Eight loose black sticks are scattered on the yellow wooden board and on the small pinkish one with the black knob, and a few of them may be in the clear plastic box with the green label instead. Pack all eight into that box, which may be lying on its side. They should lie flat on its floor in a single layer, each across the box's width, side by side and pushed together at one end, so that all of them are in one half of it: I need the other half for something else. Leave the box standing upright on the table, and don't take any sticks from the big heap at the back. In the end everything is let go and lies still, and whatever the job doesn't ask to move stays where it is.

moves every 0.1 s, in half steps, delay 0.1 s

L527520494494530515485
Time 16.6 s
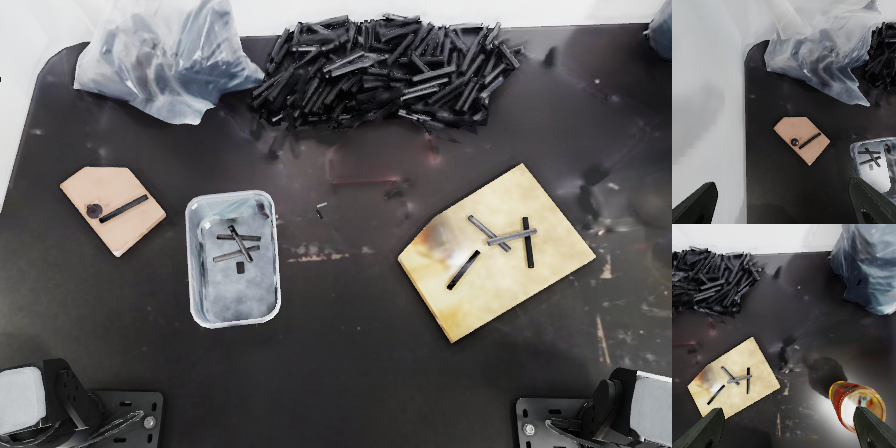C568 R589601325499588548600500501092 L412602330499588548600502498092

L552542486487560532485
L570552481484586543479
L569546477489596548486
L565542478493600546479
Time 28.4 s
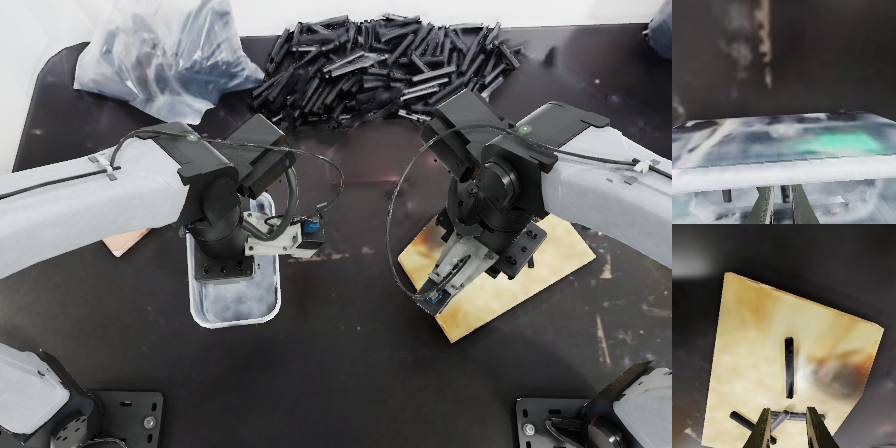C568 R543661304502600500424501565026 L469671306499600499510499400012

L503502469493498507491
L505502479497498505494
L500512490
L500520490
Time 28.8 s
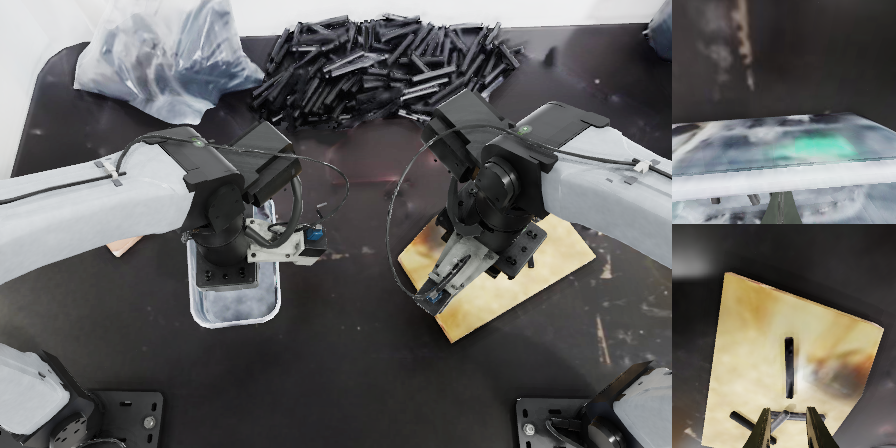C568 R543661304502600500424501565026 L470671303498600497509497400000

L500516490
L503508491
L505502493
L505502495
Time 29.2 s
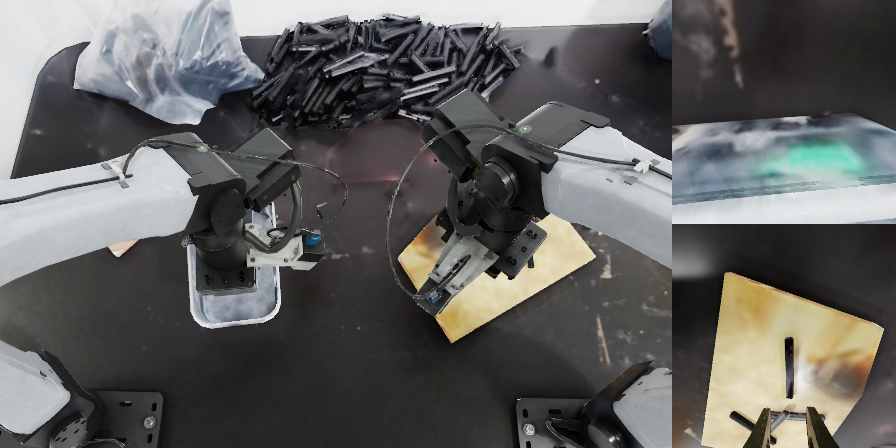C568 R543661304502600500424501565026 L469673302496600496510496401000

L505502495
L505502495
L505502495
L505502493
L503500495
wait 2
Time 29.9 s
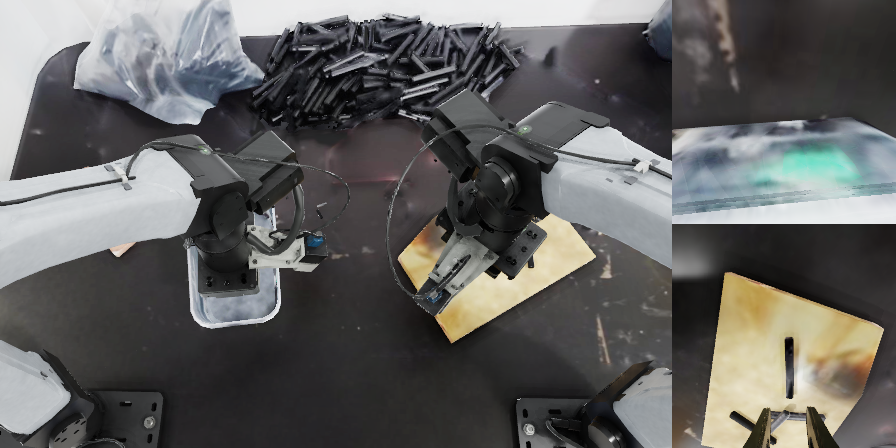C568 R543661304502600500424501565026 L469673302496600496510496401000

hold
R493528495500498500500 L500500510502498498500
R486554490 L499500522503500495500
R492556485 L497500531505500495500
R496540484 L493500535507500495500
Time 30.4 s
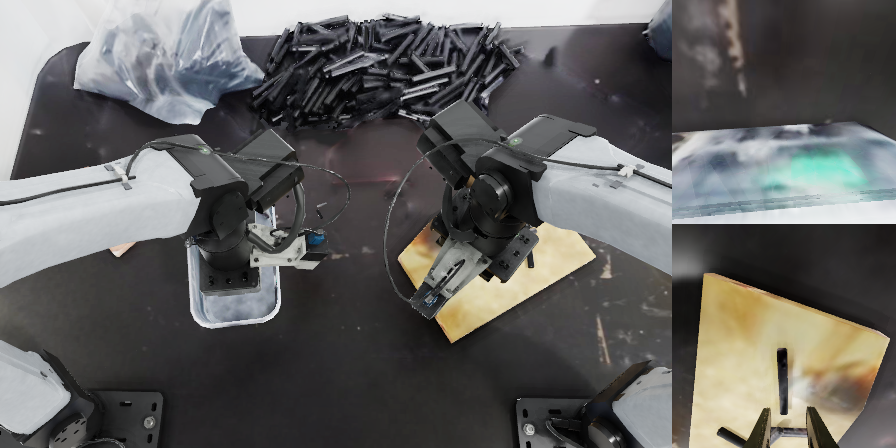C568 R541667305501600501423500564026 L470673303497600497510497401000

R497516492 L492498540509502493500
R495506495 L492498540509502493500
R495500497 L490498540507504495500
R495500497 L490498538507504495500
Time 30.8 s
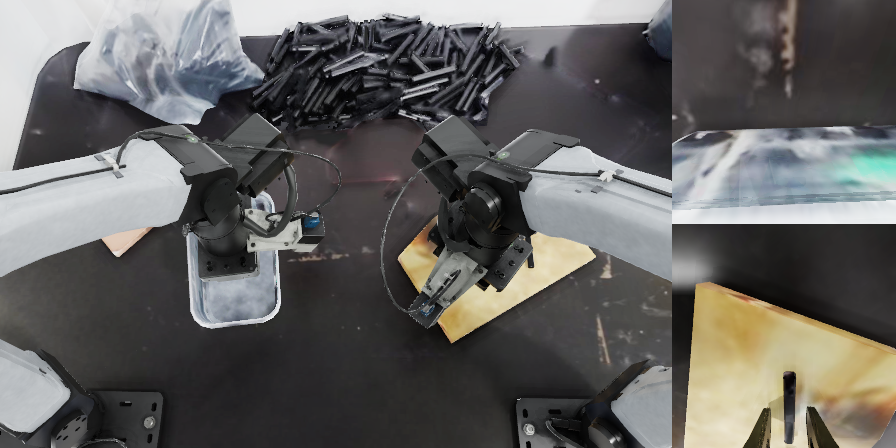C568 R541670304502600500423501564026 L470673309502600501512501401000

R495500497 L490498540509504495500
R495500497 L492498542511504494500
R495500497 L491498532509504495500
L489498524506504497500
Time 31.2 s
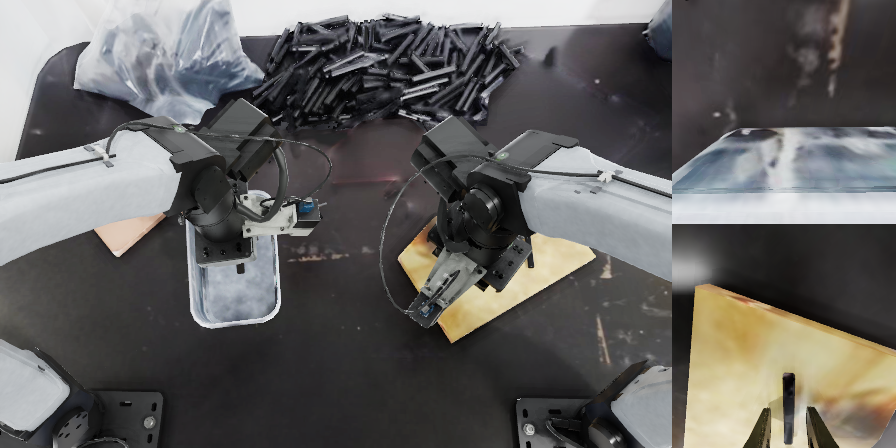C568 R541670303502600500423501564026 L469673314506600506512506401000

L490500514
L494498511
L495498509
L495498509
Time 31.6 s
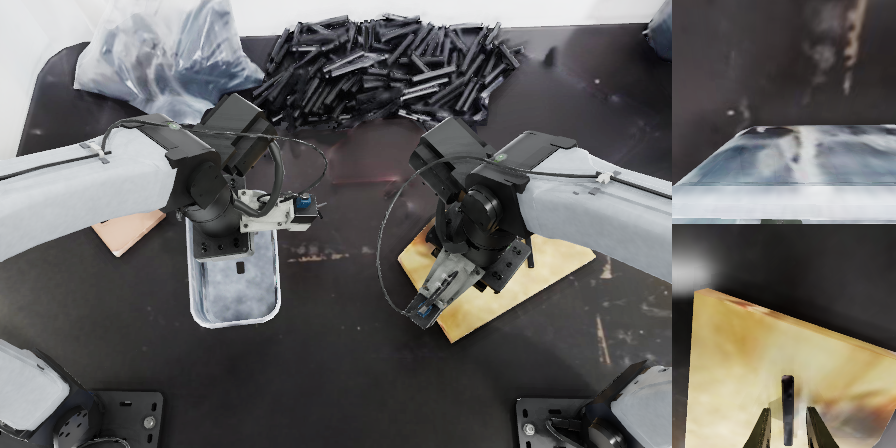C568 R541670303502600500424501565026 L469674316506600508511507401000

L493498507
L493498509
L497498507
L499498504
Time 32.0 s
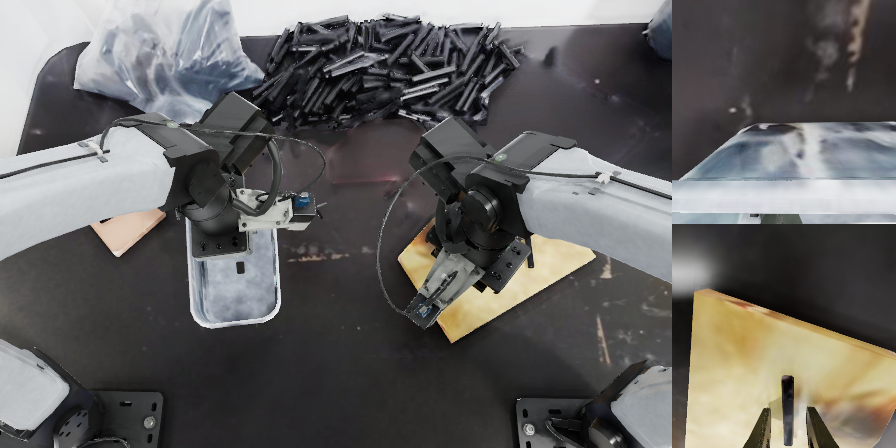C568 R541670303502600500424501565026 L468674316506600508511507401000

L499498504
L499498504
L499498504
L499498504
L499498504
L499498504
L501498504
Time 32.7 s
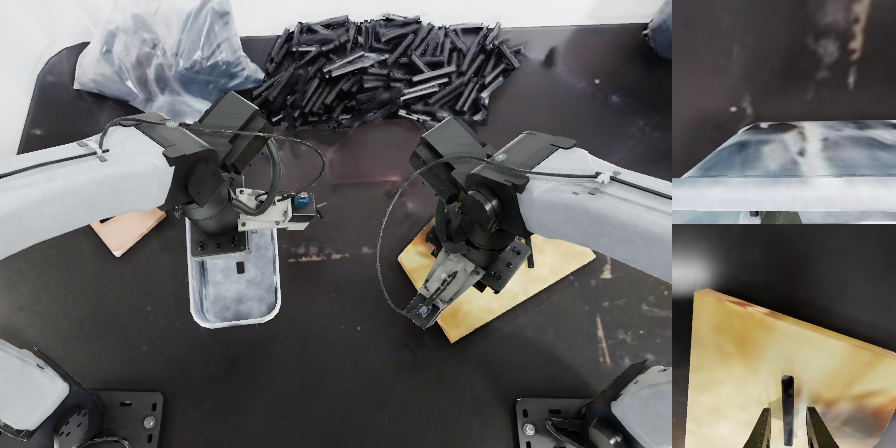C568 R541670303502600500424501565026 L468674316506600508510507401000

hold
hold
hold
R500500500500498500474
R500500500500498500474
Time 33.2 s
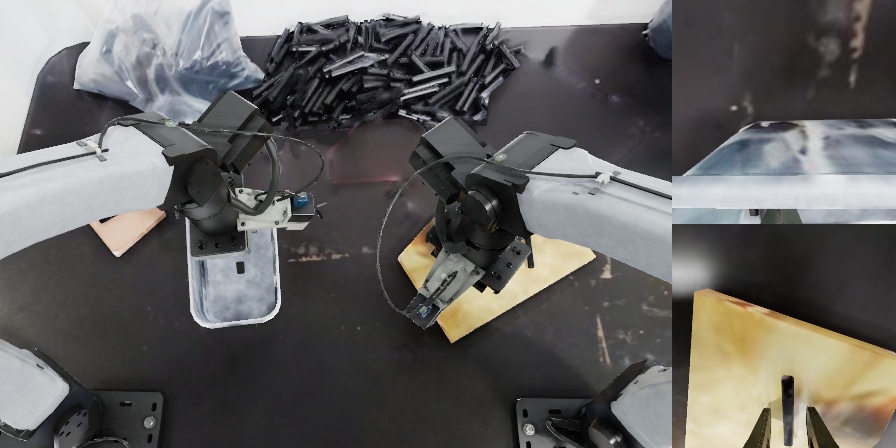C568 R541670303502600500424501565017 L468674317506600508510507401000

R500500500500498500492
R500500500500498500495
R500500500500498500495
R500500500500498500495
L503498491498500502500
L503500479494500503500
L510448484494500503500
L515396494
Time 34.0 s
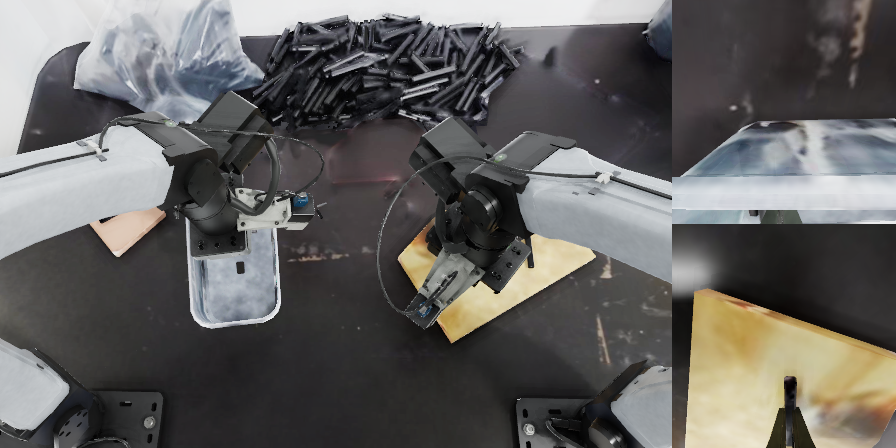C568 R541670303502600500424501565006 L468674317506600508510507401000

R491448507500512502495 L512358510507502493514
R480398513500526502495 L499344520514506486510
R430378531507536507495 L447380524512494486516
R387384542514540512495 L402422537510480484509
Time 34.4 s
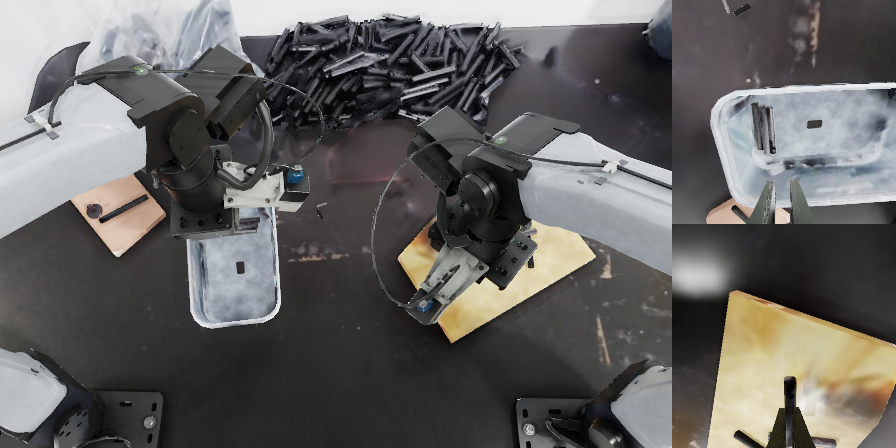C568 R540662303505600496426506567005 L466654316504600504510503401014

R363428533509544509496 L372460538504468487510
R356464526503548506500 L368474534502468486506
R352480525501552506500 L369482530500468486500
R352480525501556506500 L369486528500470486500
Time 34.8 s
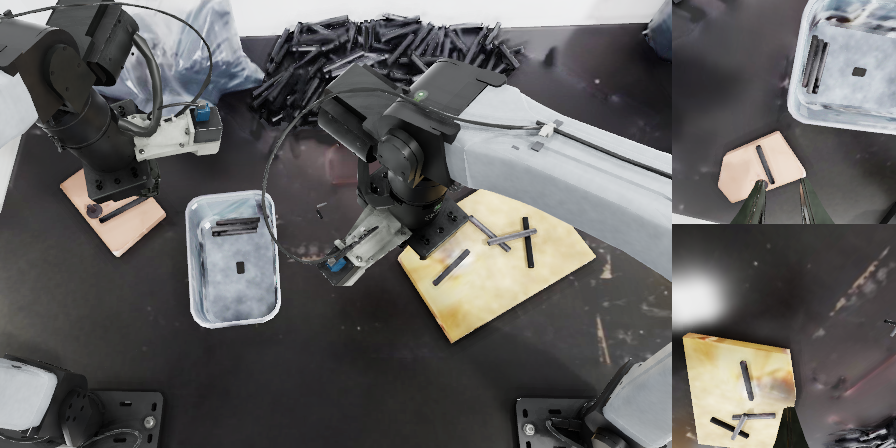C568 R517652308501600500436501577000 L443647324510599507533504406025

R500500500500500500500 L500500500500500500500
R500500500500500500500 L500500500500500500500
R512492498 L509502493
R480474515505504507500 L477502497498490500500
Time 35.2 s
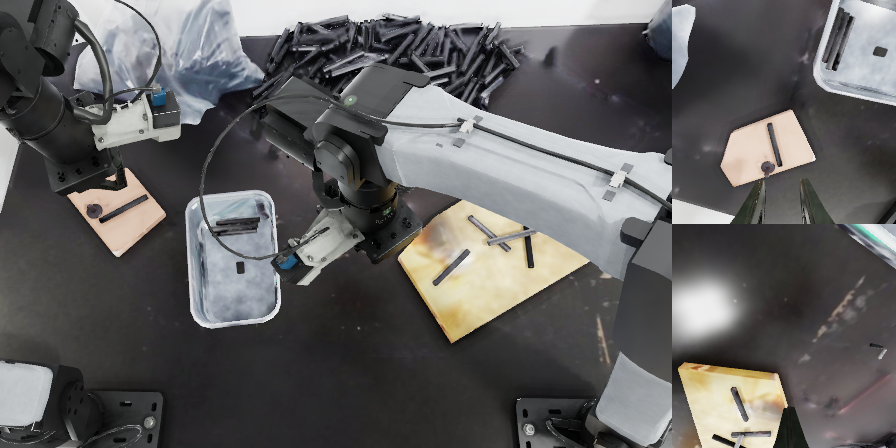C568 R510654307505600497441505580000 L435647326511599507539502408026

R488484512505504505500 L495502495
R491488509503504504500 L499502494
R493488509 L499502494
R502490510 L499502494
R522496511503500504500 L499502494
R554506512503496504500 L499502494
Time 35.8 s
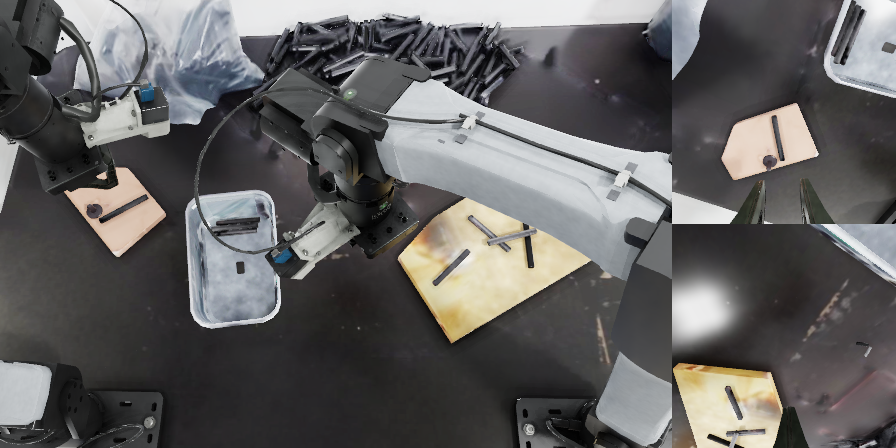C568 R509653308503600499441503580000 L434647326511599508542502409026

R590516505503490504500 L499502494
R612512503505488505500 L499502494
R615510495505484507500 L499502496
R605516488505482505500 L499502496
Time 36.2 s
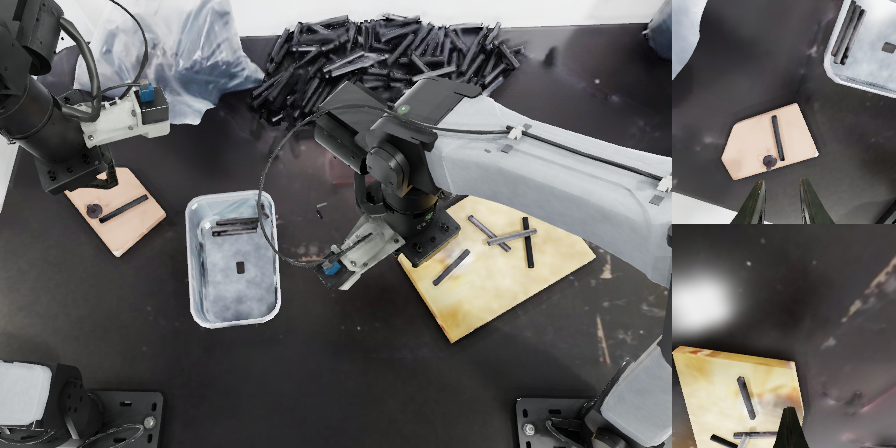C568 R523659307504600497438505578000 L434647326511599508542502409026

R589516486505484505500 L499502496
R559510491505488505500 L499502496
R532496499505492505500 L499502496
R513490504505496505500
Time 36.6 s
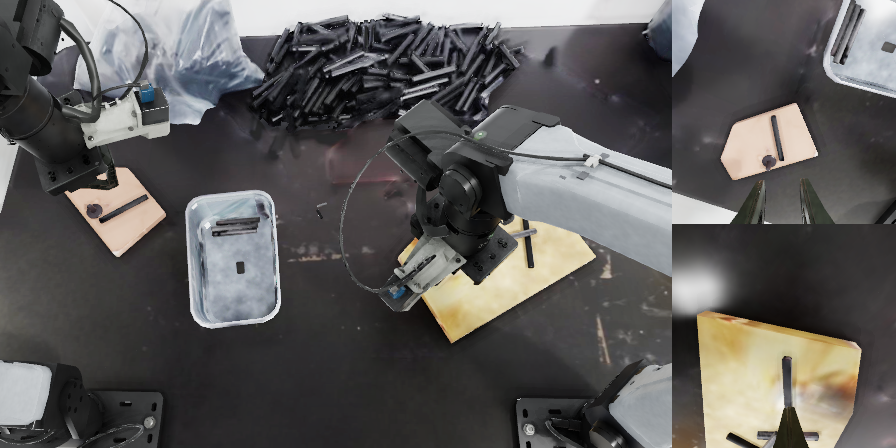C568 R536664303504600497432504573000 L434647326511599507542502409026

R505488507505500505500
R505486507505502505500
R505486507505502505500
R505486507505504505500
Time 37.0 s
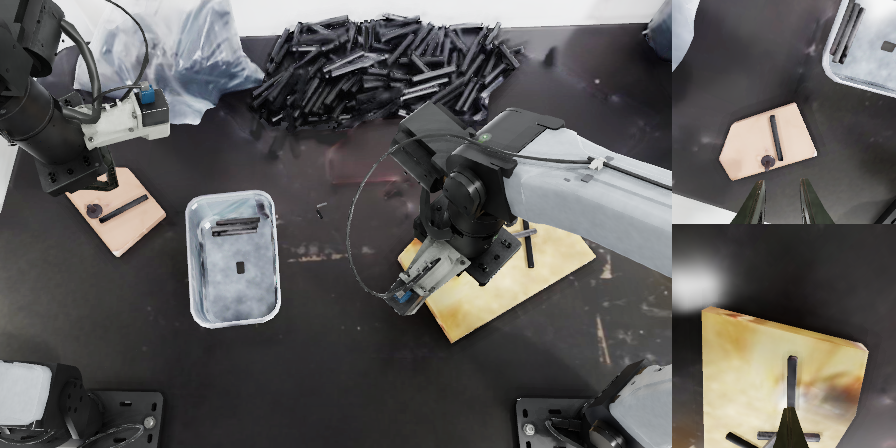C568 R537664303503600497430504571000 L434647326511599507542502409026

R505486507505504505500
R505486507505504505500
R505486507505504505500
R505486507505504505500
R505486507505504505500
R505486507505504505500
R503488506505504503500
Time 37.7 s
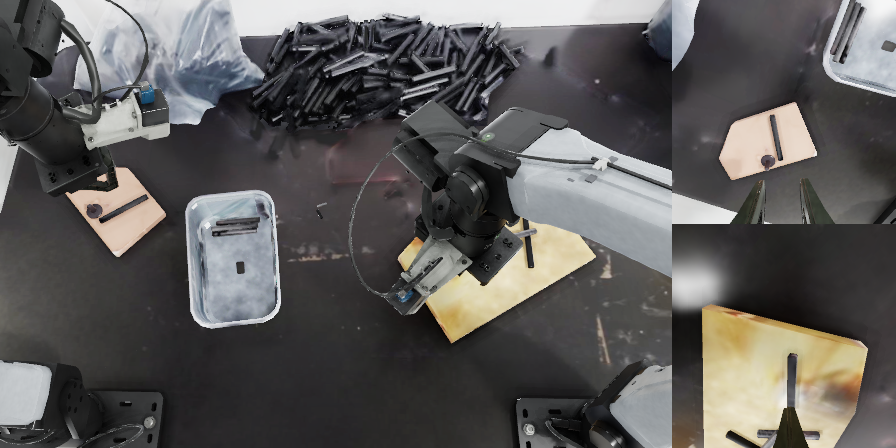C568 R537663304503600498430503572000 L434647326511599507542502409026

R501494504
hold
hold
L495520505500496498500
L483564511501486492500
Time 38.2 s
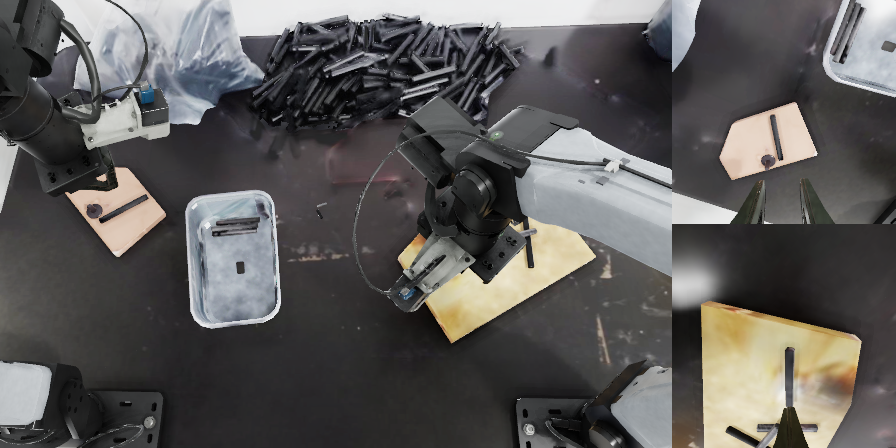C568 R537662304502600499431501572000 L434647326511599507542502409026

L471600510502476488500
L474598500498476486500
L491560493494486489500
L502528498495494491500
